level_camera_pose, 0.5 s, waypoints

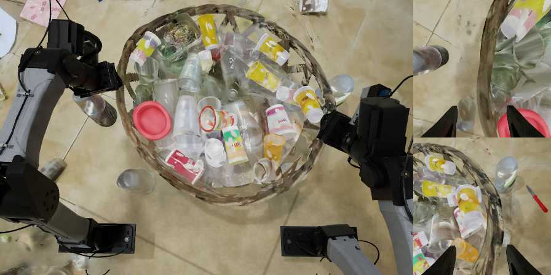R 286 663 186, 1 82 57, 91 22 -35, 59. L -273 746 325, 18 95 23, 97 -22 13, 59. Camera 1085, -1 97 23, 100 2 0
R572666297501582557591522465059 L432687331518595523597478513059

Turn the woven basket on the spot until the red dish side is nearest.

R571674287518581556580521444060 L431690343523595522597477497060
